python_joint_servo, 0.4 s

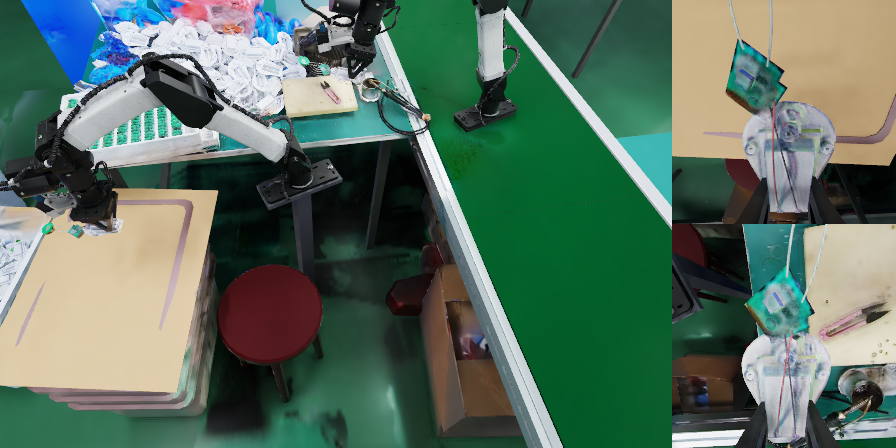R joints 69 110 106 -72 0 3, 151 82 185, 9 23 -97, 92 -40 -1, 25. L joints 83 132 111 -68 0 17, 54 760 54, 1 2 -100, 92 -40 0, 26. Camera -664 572 818, 51 -29 -81, -47 -88 2
right.servo_j([1.198, 1.924, 1.852, -1.249, -0.003, 0.044])
right.gripper.move(0.025)
left.servo_j([1.452, 2.300, 1.940, -1.182, 0.007, 0.291])
left.gripper.move(0.026)

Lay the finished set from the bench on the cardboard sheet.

right.servo_j([1.212, 2.155, 2.001, -1.246, 0.003, 0.064])
right.gripper.move(0.000)
left.servo_j([1.521, 2.507, 2.086, -1.144, 0.000, 0.397])
left.gripper.move(0.000)
